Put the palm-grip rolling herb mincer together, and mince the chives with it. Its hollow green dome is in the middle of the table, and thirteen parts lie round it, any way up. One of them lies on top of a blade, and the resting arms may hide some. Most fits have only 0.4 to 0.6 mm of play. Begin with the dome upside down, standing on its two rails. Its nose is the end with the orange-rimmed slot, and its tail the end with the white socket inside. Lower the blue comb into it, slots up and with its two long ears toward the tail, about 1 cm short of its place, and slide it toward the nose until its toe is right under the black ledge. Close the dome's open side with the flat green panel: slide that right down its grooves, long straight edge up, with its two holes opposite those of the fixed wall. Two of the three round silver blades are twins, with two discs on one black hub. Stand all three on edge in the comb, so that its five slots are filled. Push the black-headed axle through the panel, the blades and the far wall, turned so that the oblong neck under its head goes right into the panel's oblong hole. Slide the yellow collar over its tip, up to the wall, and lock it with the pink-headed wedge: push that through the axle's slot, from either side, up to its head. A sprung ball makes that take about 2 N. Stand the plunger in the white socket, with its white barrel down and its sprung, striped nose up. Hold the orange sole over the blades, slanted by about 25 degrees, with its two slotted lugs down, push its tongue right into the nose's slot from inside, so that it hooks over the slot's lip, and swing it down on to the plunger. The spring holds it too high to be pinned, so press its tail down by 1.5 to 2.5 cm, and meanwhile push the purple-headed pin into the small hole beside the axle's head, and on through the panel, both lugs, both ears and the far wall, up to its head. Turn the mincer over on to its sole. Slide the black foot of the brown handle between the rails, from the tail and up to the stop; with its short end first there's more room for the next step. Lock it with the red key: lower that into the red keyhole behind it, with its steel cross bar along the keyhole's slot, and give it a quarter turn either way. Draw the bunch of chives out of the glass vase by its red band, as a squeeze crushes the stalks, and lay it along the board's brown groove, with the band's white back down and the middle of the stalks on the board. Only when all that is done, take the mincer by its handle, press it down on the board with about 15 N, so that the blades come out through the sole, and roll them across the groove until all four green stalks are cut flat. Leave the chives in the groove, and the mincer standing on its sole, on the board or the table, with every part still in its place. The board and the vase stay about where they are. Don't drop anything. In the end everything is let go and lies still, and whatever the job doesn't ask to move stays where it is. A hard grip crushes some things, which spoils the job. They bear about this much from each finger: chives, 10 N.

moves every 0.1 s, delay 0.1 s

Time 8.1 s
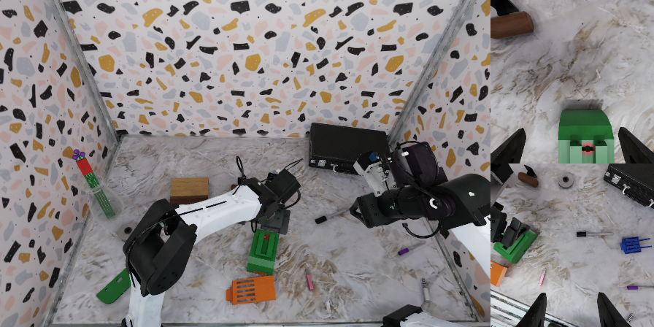C548 R572643344480585549592499539050 L520691362509592539597501477095

L503504487491500501500
L503504488492500501500
L504503489492500501500
L505504488492500501500
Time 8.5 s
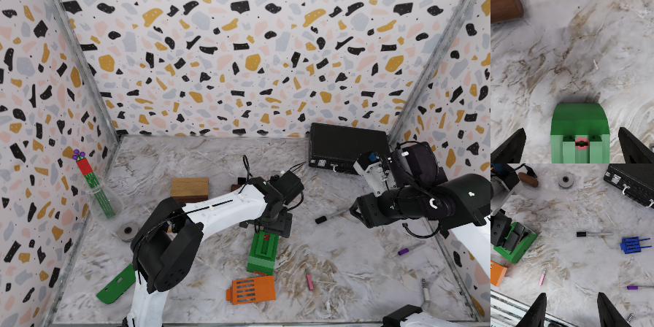C548 R572643344480585549592499539050 L521693360507594533597501477095

L505504487492500501500
L504504487492500501500
L502502490494501500500
L501501492495500500500
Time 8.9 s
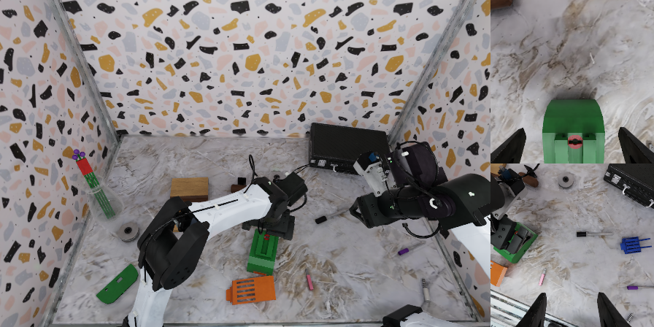C548 R572643344480585549592499539050 L523695358506596529597501477095

L500499494496500500500
L500499494496500500500
L500499495497501500500
L501499495497501500500
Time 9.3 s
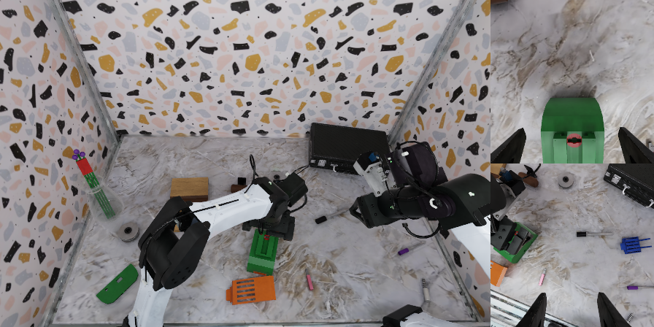C548 R572643344480585549592499539050 L523695357506596528597500477095

L500499496
L500499497
hold
hold
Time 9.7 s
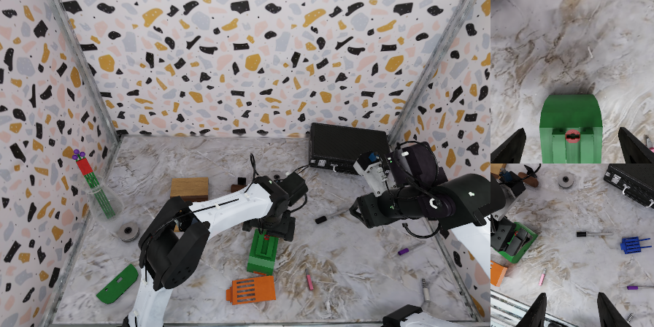C548 R572643344480585549592499539050 L523695356506597525597500477095

hold
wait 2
L500507504
L498514506
L499522508
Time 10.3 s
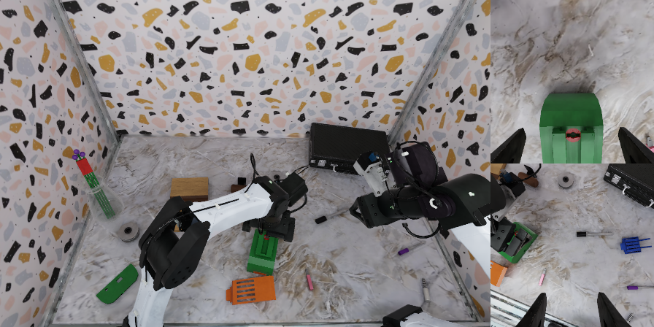C548 R572643344480585549592499539050 L523695356506597525597500477095

L498527507
L497528506
L497524506
L497519507
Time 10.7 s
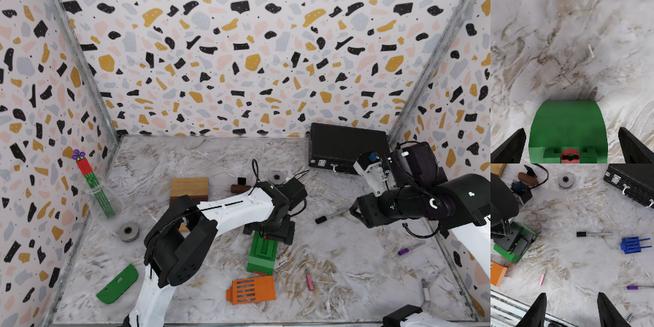C548 R572643344480585549592499539050 L524701357506597524597500476095

L497515507
L496515507
L495513506
L494513505
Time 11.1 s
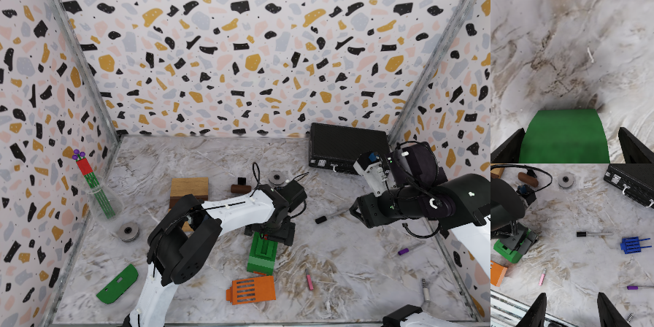C548 R572643344480585549592499539050 L525705358507597525597499476095

L493514504
L494514504
L493513503
L493510503
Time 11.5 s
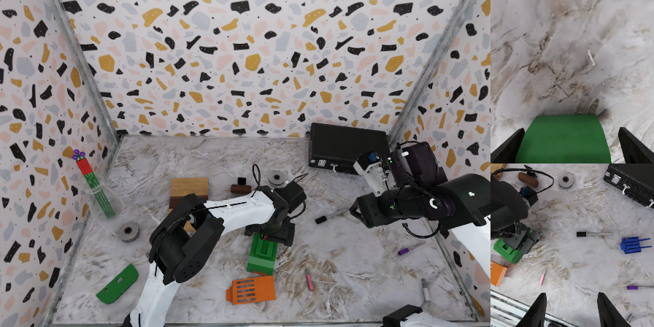C548 R572643344480585549592499539050 L525707359507596525597499476095

L493508502
L493507502
L493507502
L492507502
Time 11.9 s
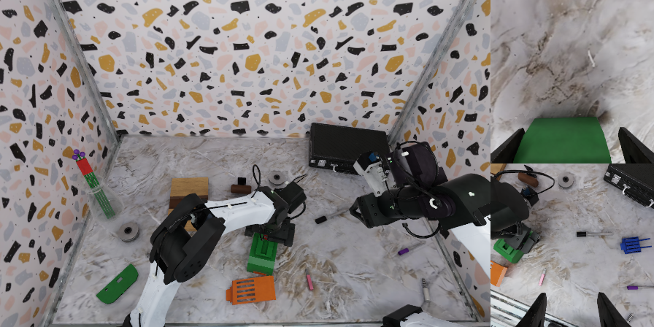C548 R572643344480585549592499539050 L525707359507596526597499476095

L493506502
L496503501
hold
hold
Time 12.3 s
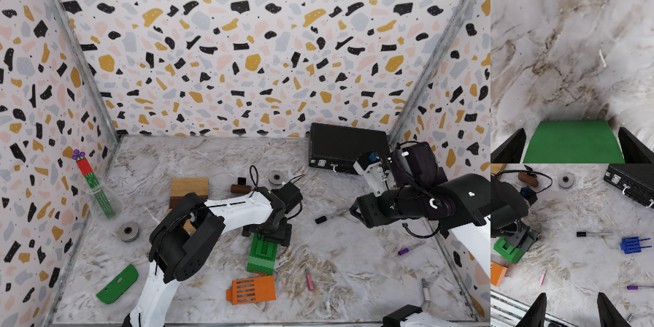C548 R572643344480585549592499539050 L523709359506597525597500476095

hold
hold
L500500500500500500460
L500500500500500500460
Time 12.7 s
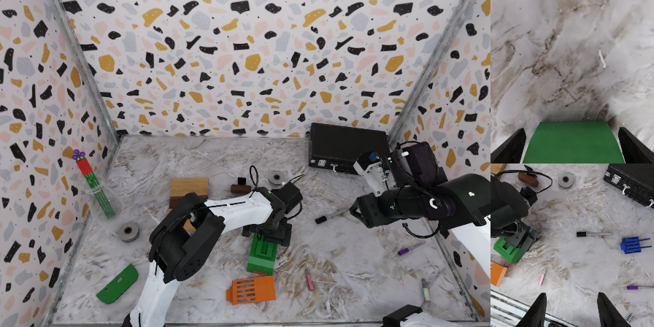C548 R572643344480585549592499539050 L523709359506597525597500476086

L501499500500500500460
L500499500500500500460
L500499500500500500460
L500499500500500500460
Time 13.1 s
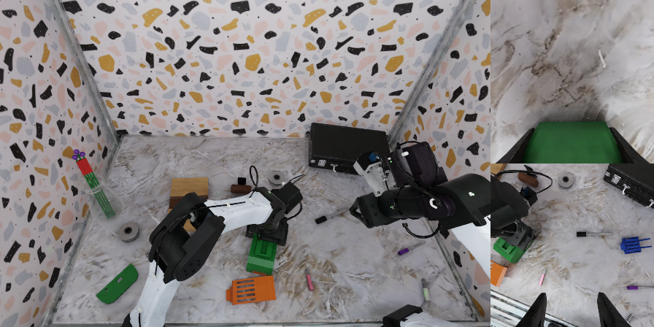C548 R572643344480585549592499539050 L523709359507597525597500476074

hold
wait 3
R500502509499504502478 L500488500
R500504519498509504478 L500477500
R500508536497517508488 L508463505502503495490
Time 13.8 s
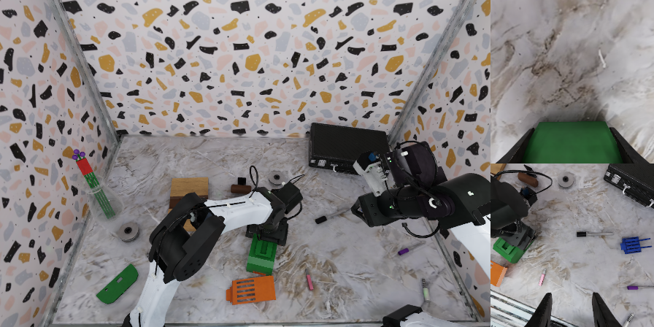C548 R572643345480585549592500538034 L523709359506597525597500476074

R499508549496523512500 L519450512505506489490
R500509559497527515500 L533448521511512480490
R500507563498529518500 L542448528515517473490
R503506563500529519500 L548446533520521469490
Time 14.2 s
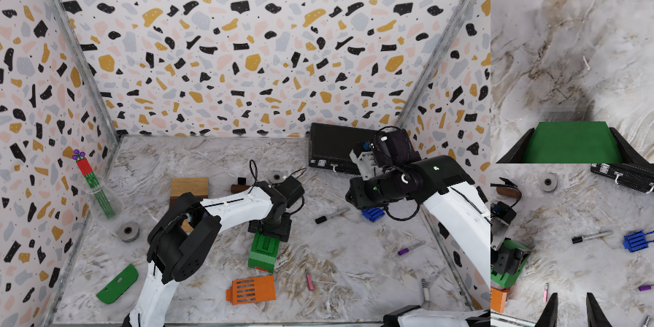C548 R573651361485588545599510513028 L528701362517595526594492468074

R506506563500530519500 L550446534524524467490
R509510562501529519500 L546440531528525468490
R511513562500529519500 L545431529531526469490
R509518559499528521500 L539418525536526470490
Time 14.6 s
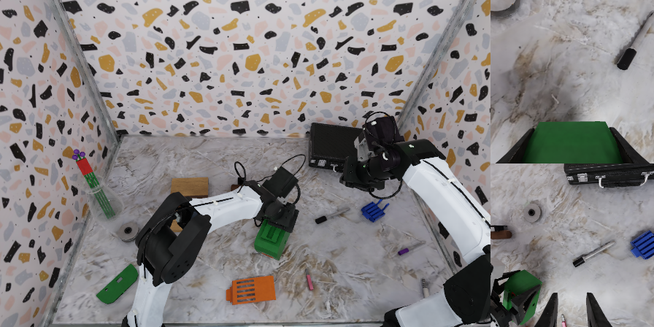C548 R576658376486588546596523486028 L536696368541585533584479449074

R506520558498527522500 L535408522540526471490
R491522549495521526500 L523403515543524474490
R477524541493516530500 L516400510545523477490
R456518524491507533500 L505400502547520481490
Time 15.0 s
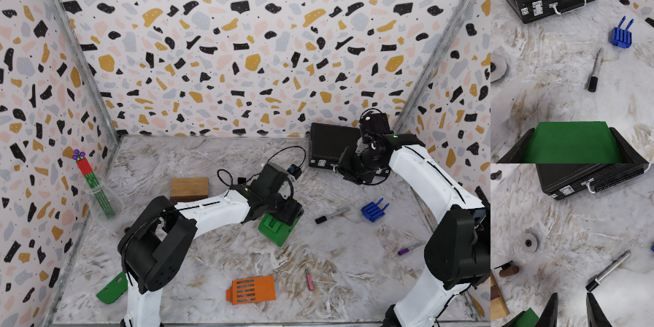C548 R578669392481588543584538460028 L542683372565564541565482426074

R442512511489500534500 L498400496549518484490
R434500497488494533500 L487405488549515488490
R429493488488489532500 L480408484549512491490
R430487477488486531500 L471415480549508495490
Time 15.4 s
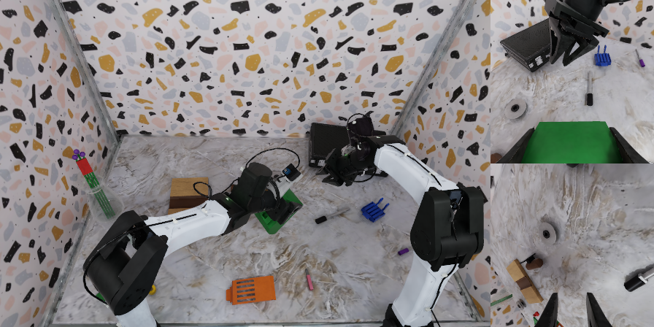C548 R564677394456584532569554452028 L538667368576543548551507414074

R433484471487484530500 L467420477549505497490
R438481466486483529500 L463428475549503499490
R440481462484482528500 L460434475549500500490
R444478458482482528500 L469446481548499500490
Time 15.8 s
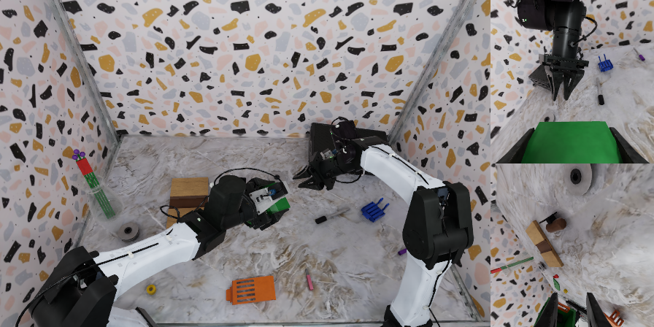C548 R544674386432572515560566456028 L526654358579527554542540419074

R447475454481482527500 L479455488547498500490
R452471454480482527500 L498466502536498498490
R456469453479483527500 L512471512526498496490
R466472461481486523500 L514465512519499492490
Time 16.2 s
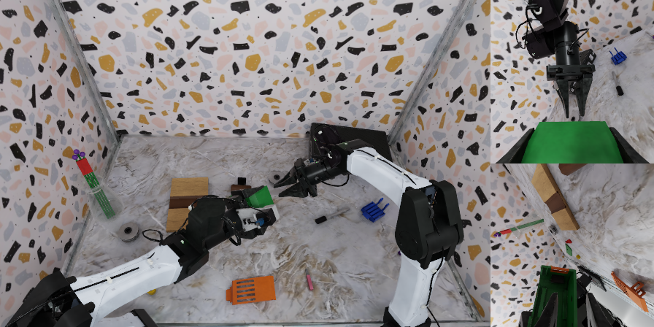C548 R527669373416554491552573455028 L520654355578516560537566435074

R475475469483488519500 L510462507516499491490
R487483480487493513500 L505453502515499489490
R494490489490496508500 L504451501514500488490
R498492494493498505500 L503455500512500489490
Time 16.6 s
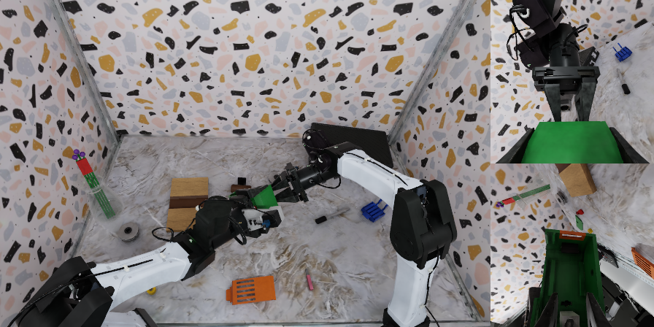C548 R520664365411539477545575452028 L522656358577515562536570438074

R499494495494498504500 L503457500512500490490
R499495496494499503500 L503460500511500491490
R499495497495499503500 L502464499509500492490
R499496498496499502500 L500472499507500493490
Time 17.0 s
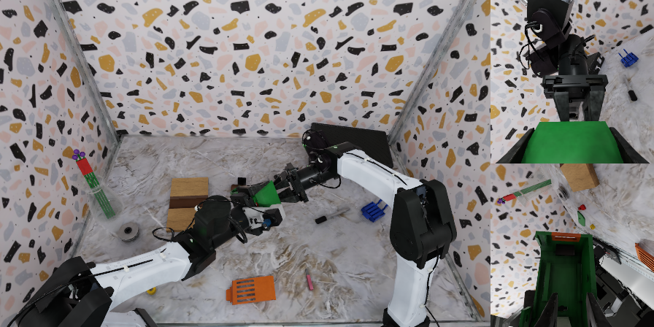C548 R519663364410536475544575450028 L523651358578508562539571442074

R499497499497499502500 L499483499504500496490
R500498500 L500495500
R500498500 L500503501
L500504501
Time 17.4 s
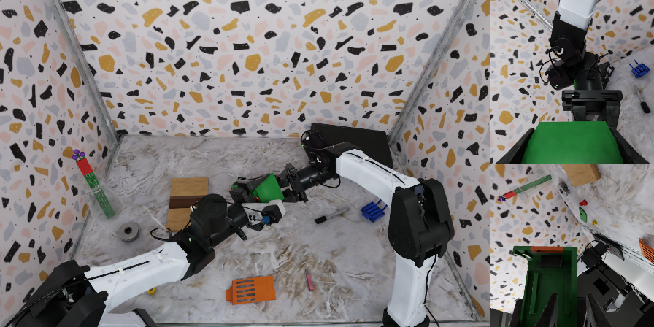C548 R519662363410533473543574448028 L523644358578500562543572446074

L500504501
L500504501
L500504501
L500504500
L501504500
L501504500
L500504500
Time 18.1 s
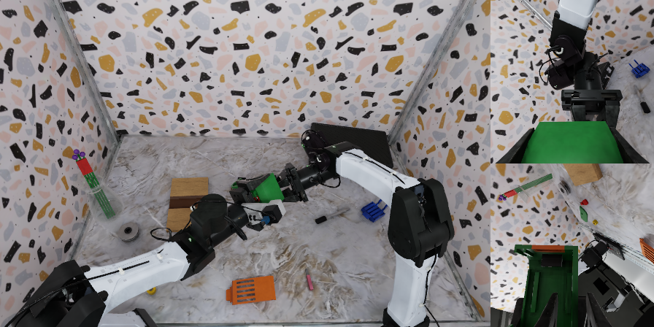C548 R519662363409533473542574448028 L523644358578500562543572446074

L500504500
L500503500
L500503500
hold
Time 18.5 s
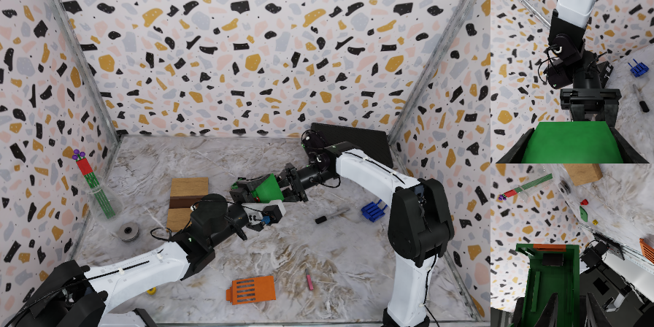C548 R519662363409533473542574448028 L523645358578501562543572446074

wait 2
R493500496500500498500
R487500493
R487500492
R486502492501501497500
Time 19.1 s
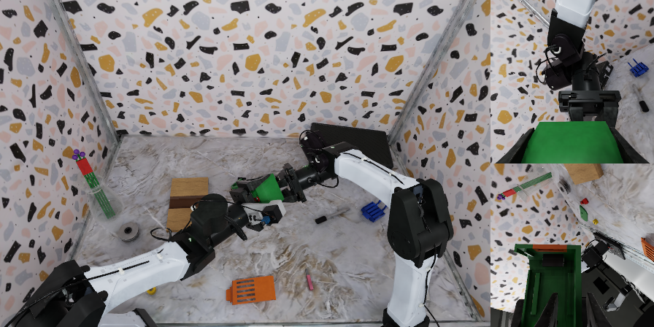C548 R517662363410533472543574448028 L523645358578501562543572446074

R489503494501502497500
R490501495502502497500
R491499495502502498500
R494498496502502499500
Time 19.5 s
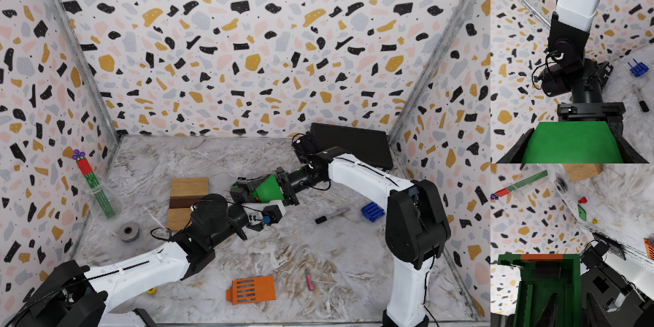C548 R512664361411534471545573448028 L523645358578501562543572446074

R494499496502502499500
R494499496502502499500
R493499496502502499500
R494498496503502499500
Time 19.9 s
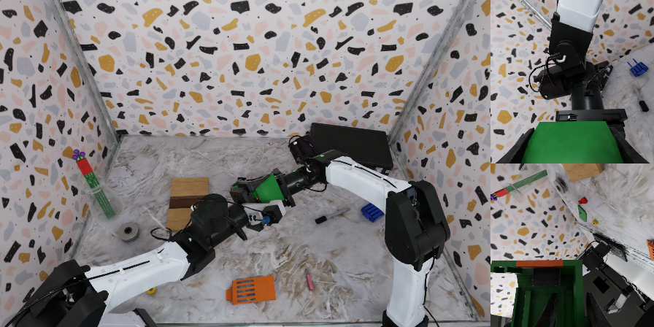C548 R510665360411534471545572447028 L523645358578501562543572446074

R497497498503502499500
R500496498503502499500
R501495498503502499500
R501496498502502499500
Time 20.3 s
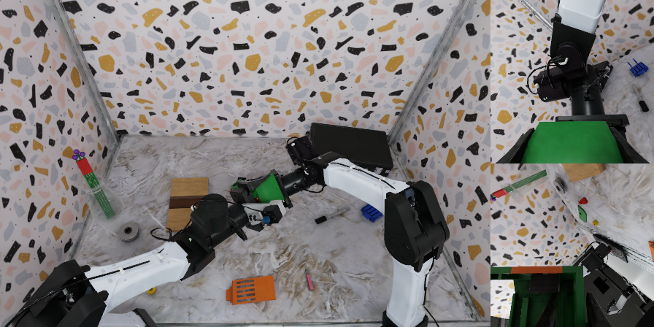C548 R509665360411534471545572447028 L523645358578501562543572446074

R501496498502502499500
R501496498
R500498499
hold
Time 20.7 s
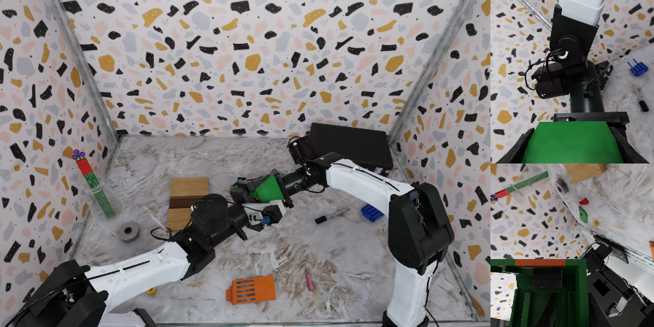C548 R509664359410535473544573448028 L523645358578501562543572446074

hold
R500501499500500500472
R500501499500500500472
R499498499500499501490 L502503498
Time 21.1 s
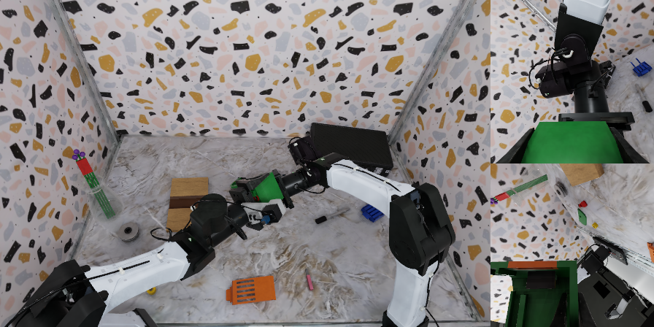C548 R510665360411536474545572447008 L523644358577500564544573447074

R498497499500499501495 L502504498
R498496499500499501495 L502504498
R498497499500499501495 L502504498
R498497499 L502504498
R498497499 L502504498
R499497499 L502504498
R499497499 L502504498
R499497499 L502504498
R499497499 L502504498
R499497499 L501503498
R499497499 L501503498
R499497499 L501504498
R499497499 L501504498
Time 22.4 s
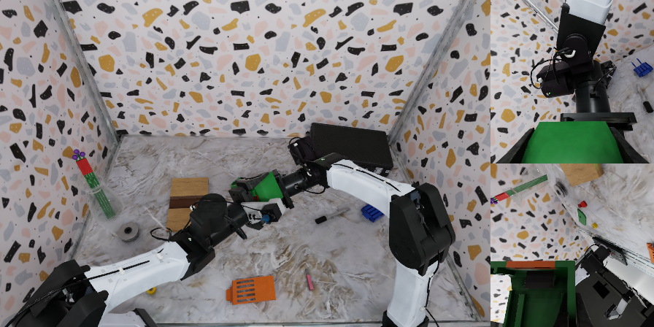C548 R510665360411537474545573448006 L522644358577499564544572447074

R499497499 L501504499
R499498499 L501504499
R499498499 L501504499
R499498499 L501504499
R499498499 L501504499
R499498499 L501504499
R499498499 L501504499
R499498499 L501504499
R499498499 L501504499
R499498500 L501503499499501501514
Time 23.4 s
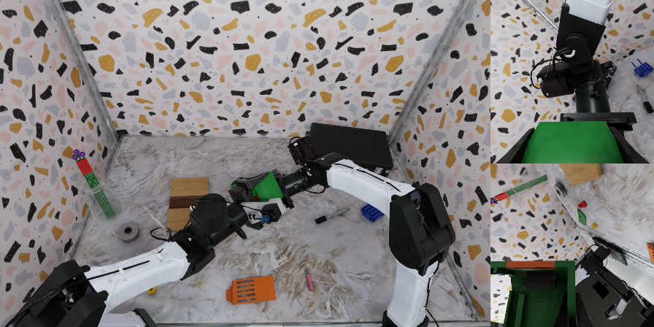C548 R510665360411537474545573448006 L522644358577499564544572447074

R499498500 L501502500500500500514
L501502500500500500513
R502502503 L498500503
R503504506 L498500504
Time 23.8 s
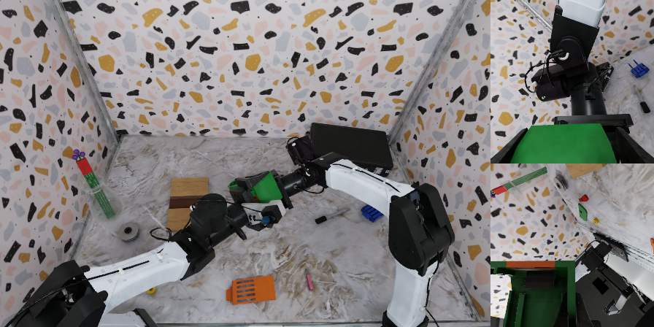C548 R508663358411535471545573448006 L523644357579500562542573446087

R503504506 L498500504
R503504506 L498500504
R503504506 L498500504
R502504505 L498500503
R501504504 L497500503
R501504503 L497501503
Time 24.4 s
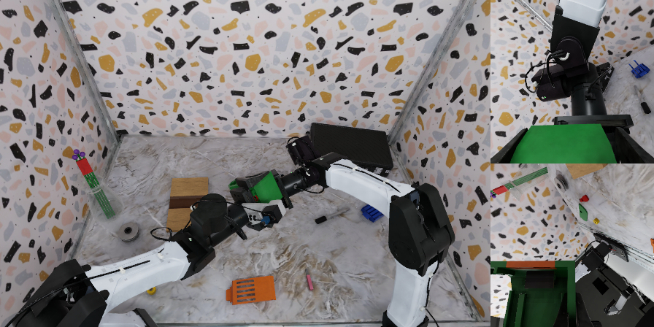C548 R508663358411535472545573448006 L523644358578499562543573447087

R501504503 L497501503
R501504502 L497501502
R501503501 L497500502
R501503501 L498500502
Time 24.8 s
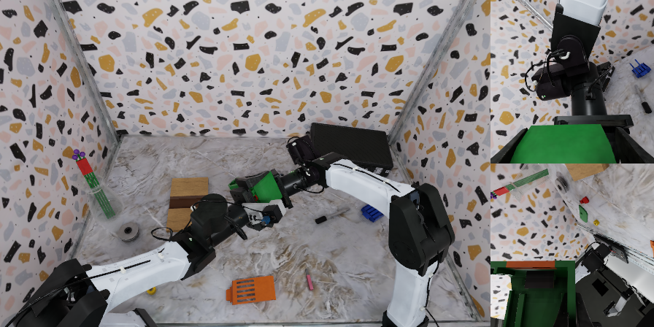C548 R508663359410535473545573449006 L523644358578500563543573447087

R501503500 L498499501
R501502500 L498499501
R501502500 L499499501
hold
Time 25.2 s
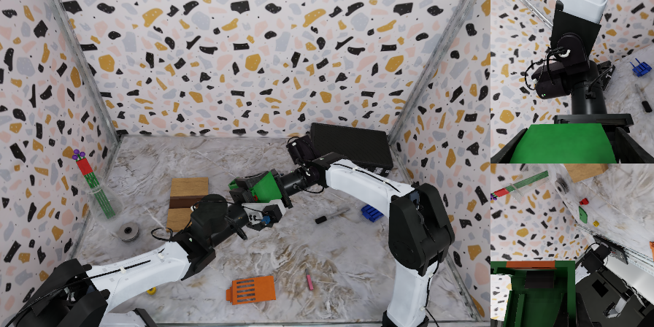C548 R508664359411536473545573449006 L523645358577500563544573447087

L499498500
L499498500
L499498500
L500498500
L500498500
L500498500
L490498494
L481498489
L472498480
L470497475
